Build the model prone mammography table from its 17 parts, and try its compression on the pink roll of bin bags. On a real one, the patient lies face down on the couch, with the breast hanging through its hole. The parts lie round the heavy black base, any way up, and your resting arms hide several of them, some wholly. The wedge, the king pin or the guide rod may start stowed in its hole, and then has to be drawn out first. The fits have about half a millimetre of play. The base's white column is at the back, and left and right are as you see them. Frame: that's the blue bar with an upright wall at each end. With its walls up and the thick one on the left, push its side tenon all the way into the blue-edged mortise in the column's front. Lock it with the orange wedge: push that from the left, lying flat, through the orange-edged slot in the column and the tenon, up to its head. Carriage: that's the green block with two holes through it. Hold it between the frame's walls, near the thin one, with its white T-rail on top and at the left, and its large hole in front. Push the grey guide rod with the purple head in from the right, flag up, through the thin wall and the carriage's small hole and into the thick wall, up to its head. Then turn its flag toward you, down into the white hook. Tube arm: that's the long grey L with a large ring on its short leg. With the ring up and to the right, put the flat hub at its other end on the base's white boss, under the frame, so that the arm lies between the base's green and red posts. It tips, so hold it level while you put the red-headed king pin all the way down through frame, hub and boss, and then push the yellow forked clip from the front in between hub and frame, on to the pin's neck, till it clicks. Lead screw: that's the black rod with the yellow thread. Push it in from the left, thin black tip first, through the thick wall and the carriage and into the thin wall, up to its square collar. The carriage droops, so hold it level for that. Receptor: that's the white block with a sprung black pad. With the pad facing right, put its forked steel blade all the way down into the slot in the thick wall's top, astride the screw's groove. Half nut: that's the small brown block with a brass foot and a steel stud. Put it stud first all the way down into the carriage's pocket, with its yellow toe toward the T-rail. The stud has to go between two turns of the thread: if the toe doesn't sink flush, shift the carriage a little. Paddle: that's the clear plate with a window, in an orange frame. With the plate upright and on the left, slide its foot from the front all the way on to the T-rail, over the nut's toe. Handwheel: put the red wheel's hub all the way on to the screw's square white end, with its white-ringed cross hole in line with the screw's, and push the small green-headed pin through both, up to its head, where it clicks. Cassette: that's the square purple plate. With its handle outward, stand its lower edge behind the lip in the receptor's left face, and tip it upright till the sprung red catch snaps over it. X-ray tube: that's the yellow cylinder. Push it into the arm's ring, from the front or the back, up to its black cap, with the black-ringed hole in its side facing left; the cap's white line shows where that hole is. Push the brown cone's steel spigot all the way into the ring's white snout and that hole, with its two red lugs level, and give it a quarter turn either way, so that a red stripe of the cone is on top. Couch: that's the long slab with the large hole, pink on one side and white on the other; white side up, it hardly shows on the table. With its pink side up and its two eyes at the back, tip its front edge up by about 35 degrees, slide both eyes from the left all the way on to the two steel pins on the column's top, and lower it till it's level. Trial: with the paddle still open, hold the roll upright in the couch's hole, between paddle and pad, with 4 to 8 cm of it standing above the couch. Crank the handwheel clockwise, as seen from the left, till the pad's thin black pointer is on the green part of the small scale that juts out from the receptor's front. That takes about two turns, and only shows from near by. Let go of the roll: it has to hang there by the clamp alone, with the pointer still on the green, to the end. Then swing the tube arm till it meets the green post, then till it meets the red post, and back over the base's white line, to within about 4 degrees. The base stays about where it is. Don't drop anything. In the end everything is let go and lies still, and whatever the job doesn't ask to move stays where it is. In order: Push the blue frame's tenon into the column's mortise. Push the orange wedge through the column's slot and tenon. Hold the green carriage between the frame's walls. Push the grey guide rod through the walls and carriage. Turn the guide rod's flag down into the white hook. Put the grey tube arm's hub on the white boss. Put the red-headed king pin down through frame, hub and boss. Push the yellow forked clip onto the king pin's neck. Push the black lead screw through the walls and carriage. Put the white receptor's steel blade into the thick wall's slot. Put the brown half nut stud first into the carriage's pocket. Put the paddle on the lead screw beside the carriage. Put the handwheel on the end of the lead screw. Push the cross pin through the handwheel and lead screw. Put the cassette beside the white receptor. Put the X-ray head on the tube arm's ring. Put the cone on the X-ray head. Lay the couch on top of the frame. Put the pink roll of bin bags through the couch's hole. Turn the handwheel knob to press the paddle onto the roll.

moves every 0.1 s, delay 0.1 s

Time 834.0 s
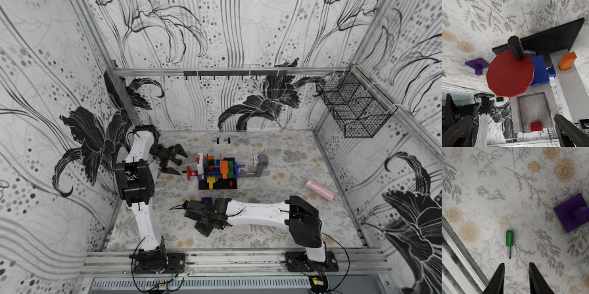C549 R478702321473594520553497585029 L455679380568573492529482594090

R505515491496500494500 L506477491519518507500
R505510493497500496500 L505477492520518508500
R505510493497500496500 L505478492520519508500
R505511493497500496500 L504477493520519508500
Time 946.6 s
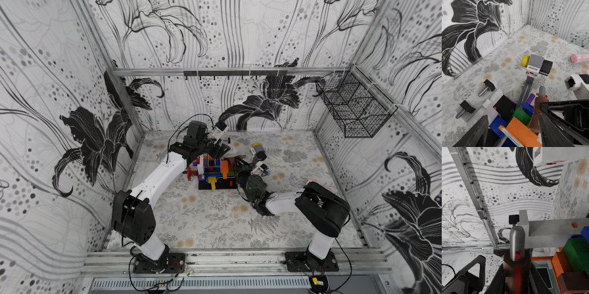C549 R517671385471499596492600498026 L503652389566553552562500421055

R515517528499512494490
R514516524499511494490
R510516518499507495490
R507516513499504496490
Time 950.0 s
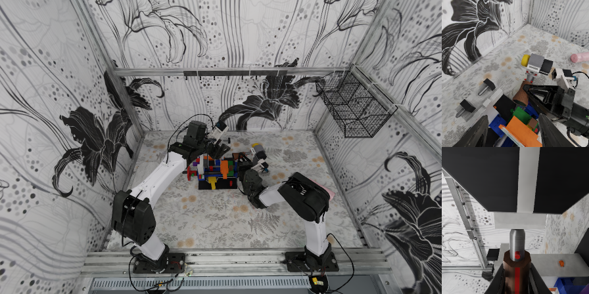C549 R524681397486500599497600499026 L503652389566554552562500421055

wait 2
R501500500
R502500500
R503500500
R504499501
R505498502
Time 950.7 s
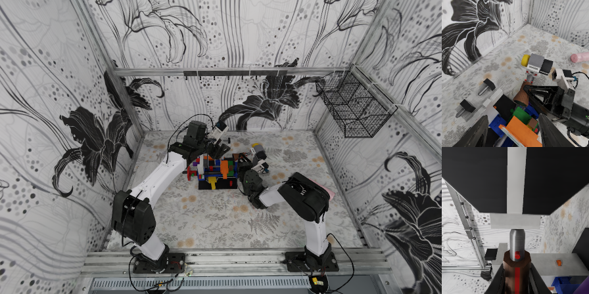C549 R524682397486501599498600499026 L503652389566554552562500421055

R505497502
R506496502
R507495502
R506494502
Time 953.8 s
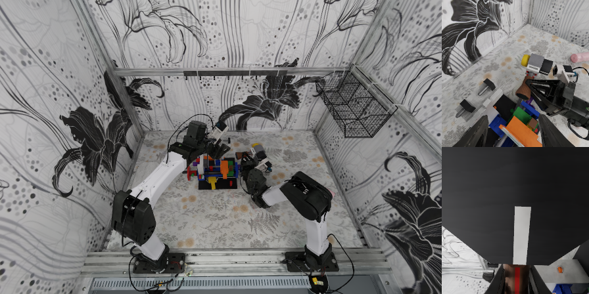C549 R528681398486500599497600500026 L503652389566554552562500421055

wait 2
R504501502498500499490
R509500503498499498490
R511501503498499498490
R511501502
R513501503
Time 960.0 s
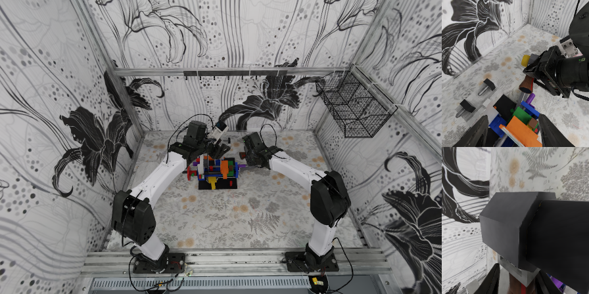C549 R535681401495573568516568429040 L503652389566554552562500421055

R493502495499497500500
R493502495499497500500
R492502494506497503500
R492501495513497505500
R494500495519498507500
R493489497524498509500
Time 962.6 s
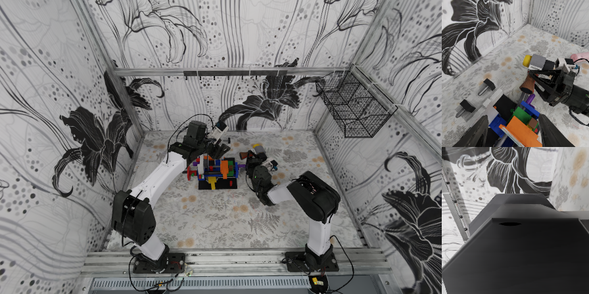C549 R535681401488504599497600495032 L503652389566554552562500421055

R494500498500497500490
R494500498499497500490
R494500498499497500490
R494500498
R494500498
R494500498
R495500499
R495500499
R495501499
R496501499
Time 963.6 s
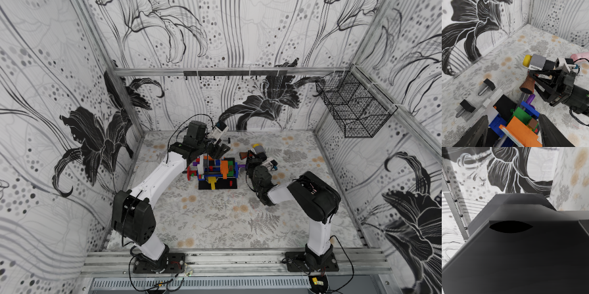C549 R535681401488504599497600495032 L503652389566554552562500421055

R496501499
R496502499
R497502499
R497502499
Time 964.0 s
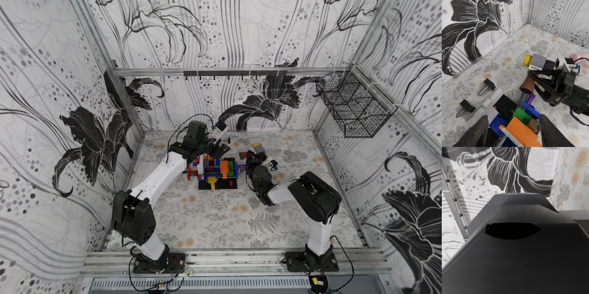C549 R535681400487505599497600495032 L503652389566554552562500421055

R497502500
R497502499
R497502500
R497502500
R497502500
R497502499
R497502500
R500501500494500500490
R503500501488501499490
R505500502485501499490
R506503502481502497490
R506504503478503495490
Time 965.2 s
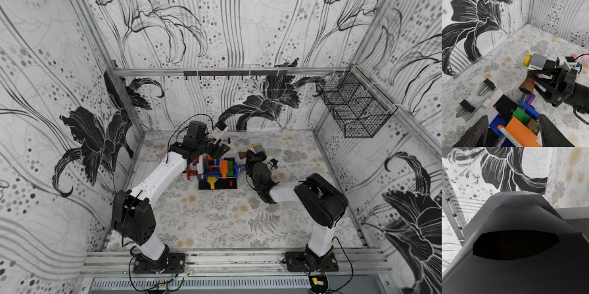C549 R534680400485513598498599486033 L503652389566554552562500421055

R506504503475503493490
R507504503474503492490
R509503503474503492490
R512503503476505493475
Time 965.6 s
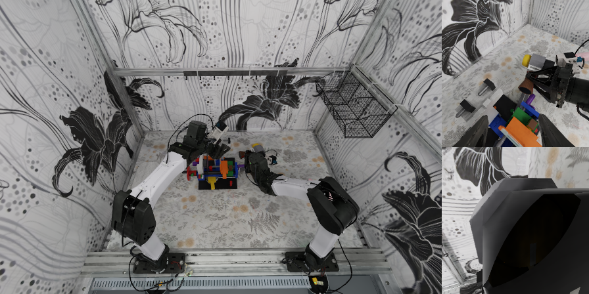C549 R532681400485534593504594466026 L503652389566554552562500421055

R513503503476505493475
R500500500500500500475
R500500500500500500490
R500499502503501501490
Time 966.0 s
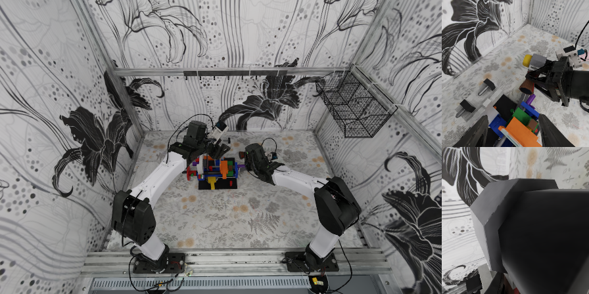C549 R533681399487554583509584447026 L503652389566554552562500421055

R498496503
R499498503
R499498503
R499498503
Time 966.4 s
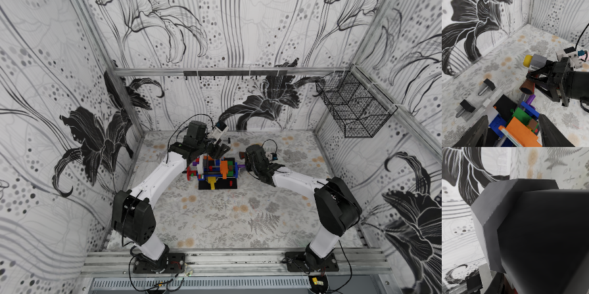C549 R533681399487553584509585448026 L503652389566554552562500421055

R500499503495501498490
R501499503488501496490
R502499503483501494490
R503500503481501494490
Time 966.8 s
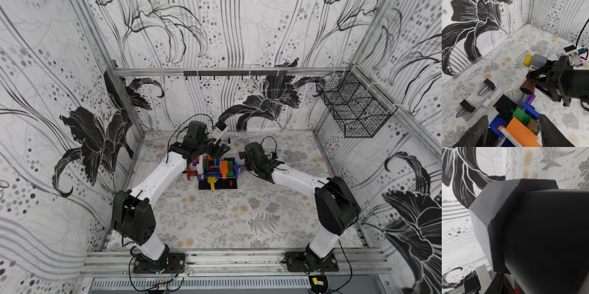C549 R532681399489560579511580441026 L503652389566554552562500421055

R503501503480501495490
R504501503480501495490
R504500502480501495490
R504500502480501495490
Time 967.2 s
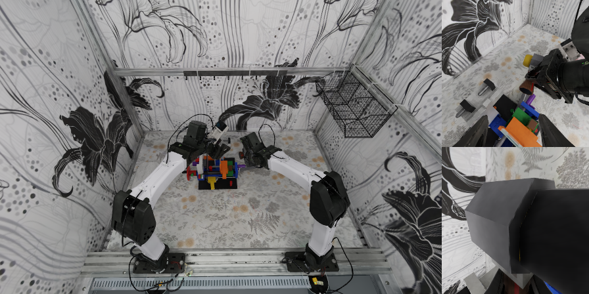C549 R532681399494577564515564424026 L503652389566554552562500421055

R505500502480501495490
R505500502480501495490
R505499502487501497490
R505499502494501499490
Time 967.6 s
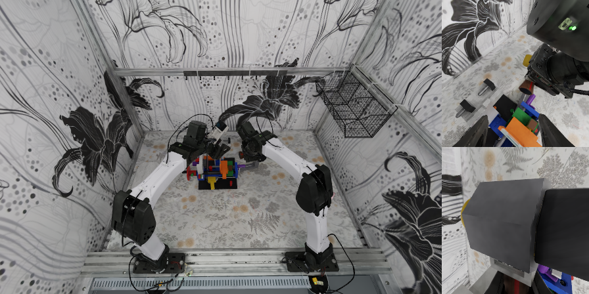C549 R532681398498590544518544412026 L503652389566554552562500421055

R505499502
R504499505
R503498507
R503498507
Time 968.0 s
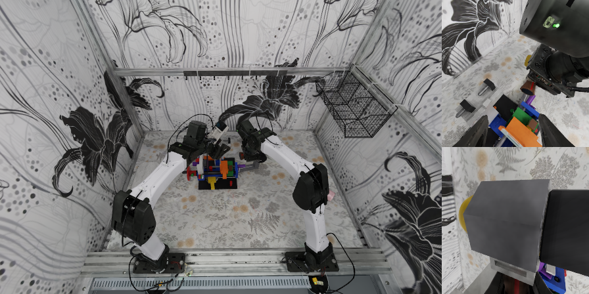C549 R533681397499592540519539410026 L503652389566554552562500421055

R503498507
R502498507
R502497507
R502498506
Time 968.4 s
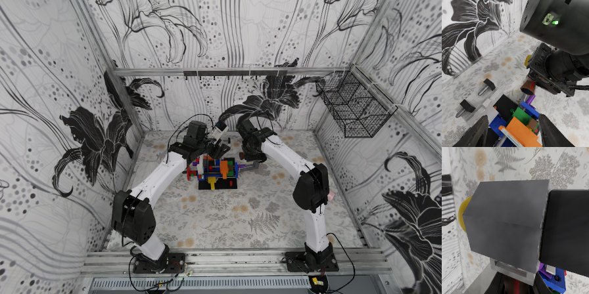C549 R533681397498592539518539410026 L503652389566554552562500421055

R502498506
R502498506
R502498505
R502498505
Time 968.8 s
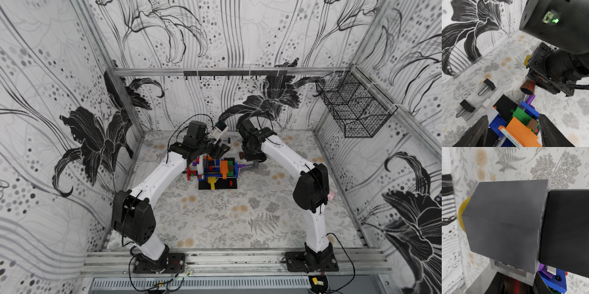C549 R533681398498592540518540410026 L503652389566554552562500421055

R502498505502500499519
R502498505502500499519
R502498504502500499517
R511503501500502495500
R513505500499502494500
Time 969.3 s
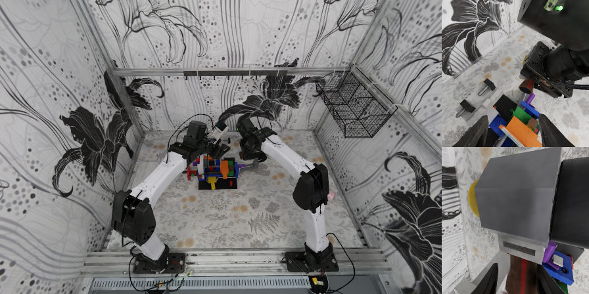C549 R530680399493591542518542411044 L503652389566554552562500421055

R513504500499502494500
R510504498505501496500
R507502497512501498500
R505500497517500501500
R500485500523499504500
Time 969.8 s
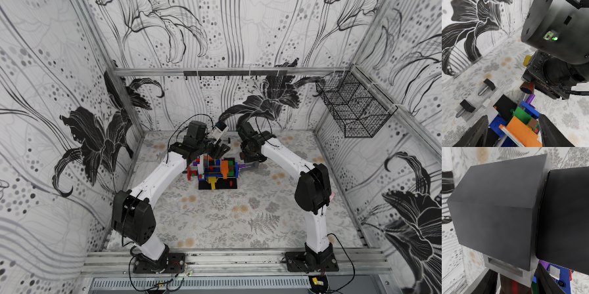C549 R532685398496590544518544412044 L503652389566554552562500421055

R498477503527498506500
R498479504527498506500
R498482505528498506500
R498484506528499506500
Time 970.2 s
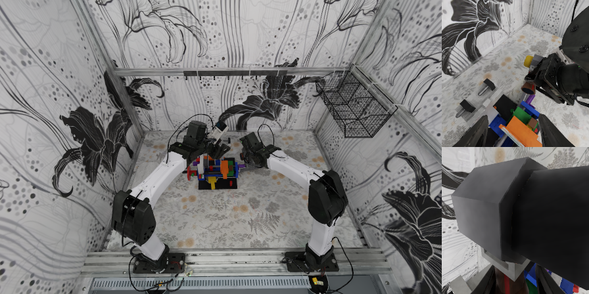C549 R532684397492578562518563424044 L503652389566554552562500421055

R498484505529500507500
R498483505529500507500
R498483504528500507500
R499483503528500507500
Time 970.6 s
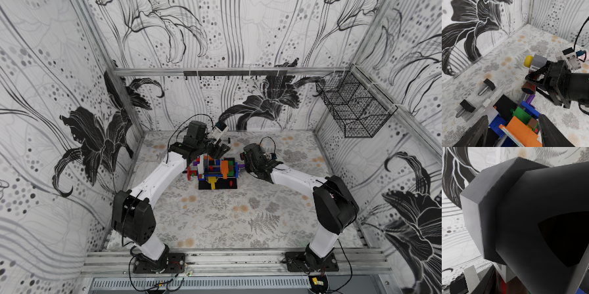C549 R532684398488559580514581443044 L503652389566554552562500421055

R499482502521499505500
R499482501514499504500
R499482500509499502460
R500486499506500502460
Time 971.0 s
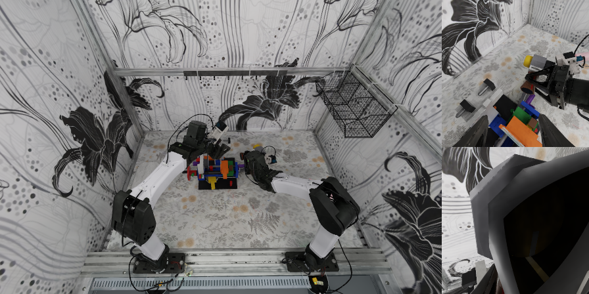C549 R532683399486544589511590458037 L503652389566554552562500421055

R501490497504500501471
R502491497503500501471
R502490498503500501471
R501491499
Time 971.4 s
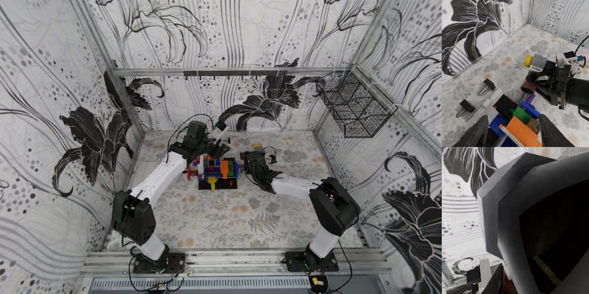C549 R531682398485542590511591460030 L503652389566554552562500421055

R501492500
R502494501
R502494502
R502495502
R502494502
R501494502
R501495502
R500495501
R500495501
R500495501
R500495501
R500495501
R500496501
R500496501
R500496501
R500496501
R500496501
R500496501
R500496501
R500497501
R500497501
R500496501
R500497501
R500497501
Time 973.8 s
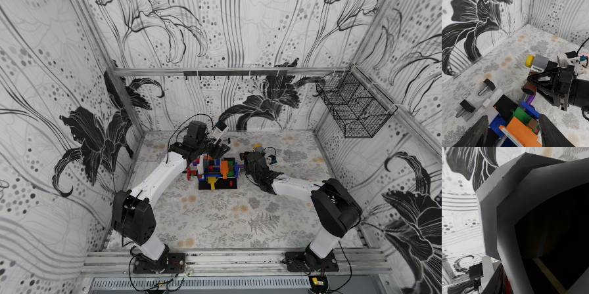C549 R531681398484541590511591460030 L503652389566554552562500421055

R500498502494500499490
R500499504488501497490
R500500503482500495490
R501501502478500495490
R502504502476501495490
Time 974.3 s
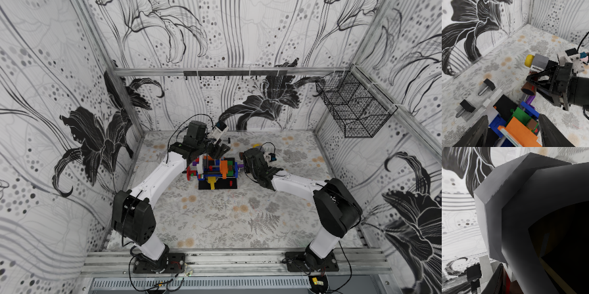C549 R530680397486550585515586452030 L503652389566554552562500421055

R503505503476501496490
R504506503476502496490
R504507502475502496490
R504506502482502497490
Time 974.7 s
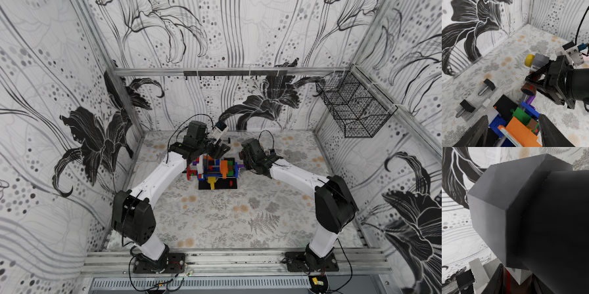C549 R530680397488568573520573435030 L503652389566554552562500421055

R504506502488502498490
R505506501493502499490
R504506502495502500490
R504506503495502500490
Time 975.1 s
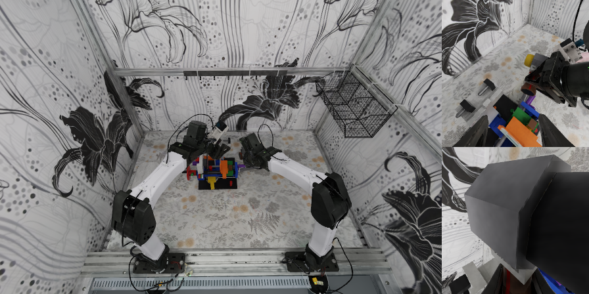C549 R530680397490574566521567429030 L503652389566554552562500421055

R504505503495502500490
R504505502496502500490
R503505502497502500490
R503504501
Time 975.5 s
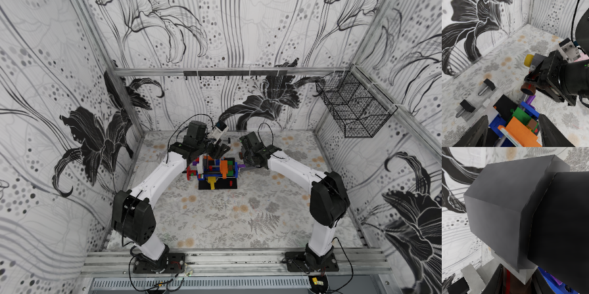C549 R530680397490576564520564426030 L503652389566554552562500421055

R502503501
R502502501
R502502501
R502502501
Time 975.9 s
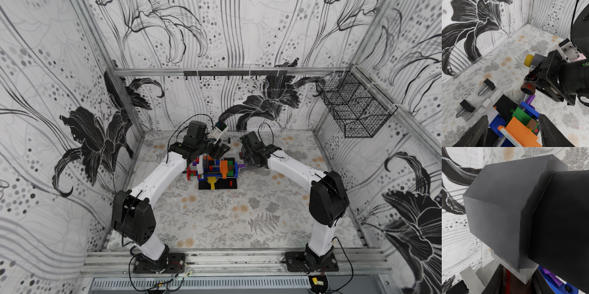C549 R530681398490577563519564425030 L503652389566554552562500421055

R502502501
R501501501
R502501501
R501501500
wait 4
R500499502
R499498503501500500490
R499498503501500500518
R499498502501500500518
R499498502501500500516
R493507493497497500500
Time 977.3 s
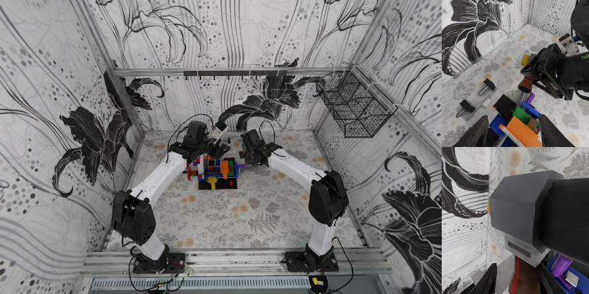C549 R532678400492575566517566427047 L503652389566554552562500421055

R493509493497497500500
R493509493497497500500
R493508493497497500500
R493498482497497499500 L490502500495494499500
R494487472497496498500 L480504500491488498500
R496486473497497498500 L480504499491488498500
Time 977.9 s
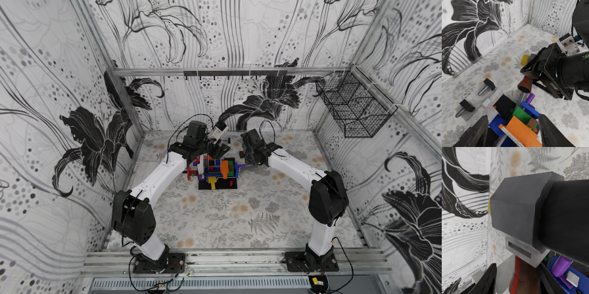C549 R532678400492575566517566427047 L503652389566554552563499422055

R491485464499493493500 L472504498489484498500
R488494458498491486500 L467504495487481497500
R485506453498488479500 L461506493485478497500
R486514453497487475500 L458508492484476497500
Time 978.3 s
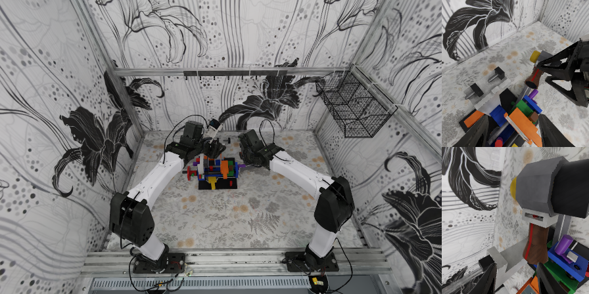C549 R527668394491569571523571434047 L497653389560558555573489432055

R492518458498487472500 L458510490483475497500
R497521462498488471500 L458512489483475496500
R499523464497487470500 L458513487483475496500
R499524466497486470500 L458513486484474496500
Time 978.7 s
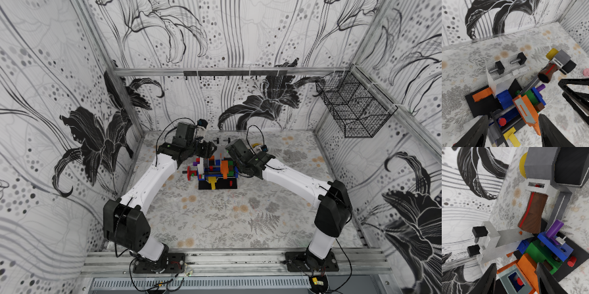C549 R520667386495566575541569441047 L487654388551563558584479449055

R499525467497486469500 L458513486484474497500
R499528468497486468500 L458514486484474497500
R499530469496486467500 L456517487485473497506
R500533471496486466500 L455519486485473497506
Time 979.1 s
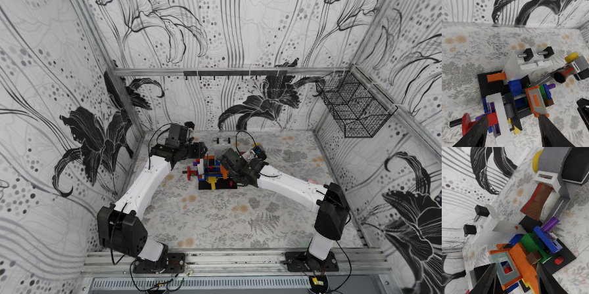C549 R515666379500562578561562451047 L477656386540569560592469474055

R500536472495486465500 L455521485485473498505
R500539473495485465500 L455520486486473498500
R500538473495485464500 L455522485486473499500
R500537473496485464500 L454523484486473499500
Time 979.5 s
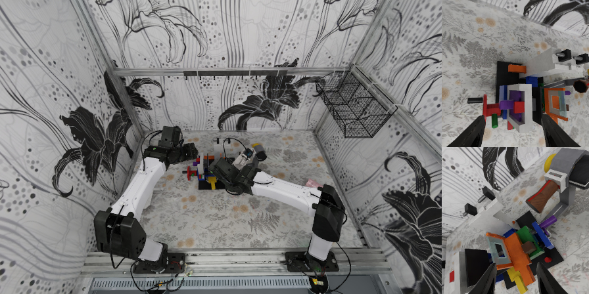C549 R511668373503558582580548463047 L463662383526577559593464505062

R500535473497486465500 L454524483487472499500
R500535472497486464500 L454524482487472500500
R501534473498486464500 L454525481487473500500
R501533473498486464500 L453525481487473500500
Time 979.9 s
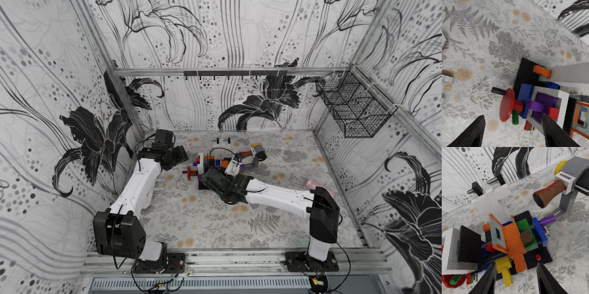C549 R507669368505553584591532474047 L452668381515582555589464530062

R506531479497490470500 L453528479487473501500
R509528485495494477500 L454529478486473501500
R512527490494497482500 L468523481489480501500
R512527491494498484500 L467524480488480501500
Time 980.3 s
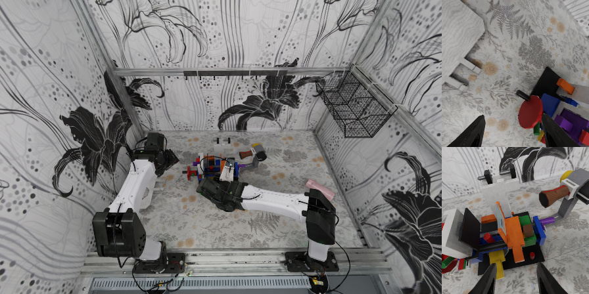C549 R504671364506549587598515484047 L438674378502588548576467556062

R511528491493498485500 L465528477487479501500
R511528491493498486500 L470526479488482502500
R510525491494498487500 L469528476487481502500
R508518492495498491500 L468528474486479502500
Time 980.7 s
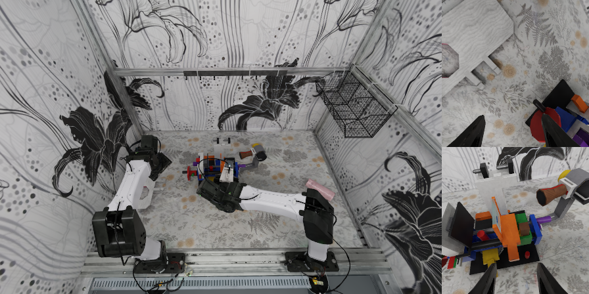C549 R506674363510550586598508484047 L430678374495590542564471571062

R504509494497499495500 L461531468485475501500
R502503497 L459533464483473501500
R500502499 L461532461483473501500
L463530460483473502500
